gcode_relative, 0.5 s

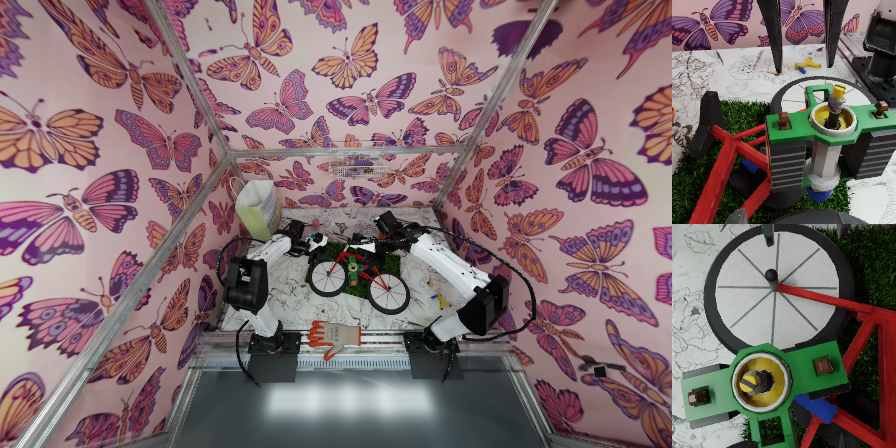R 254 -47 218, 5 58 -81, 98 -19 -8, 35. L 285 79 199, -14 -96 -25, -99 15 0, 41. Camera -116 49 883, 64 1 -77, 0 -100 -2

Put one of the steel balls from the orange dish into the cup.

T1 G91 G1 X20.3 Y-14.2 Z12.0 A-5.2 B5.2 C-19.2 S29.1
T2 G91 G1 X0.0 Y0.0 Z0.0 A0.0 B0.0 C0.0 S39.9
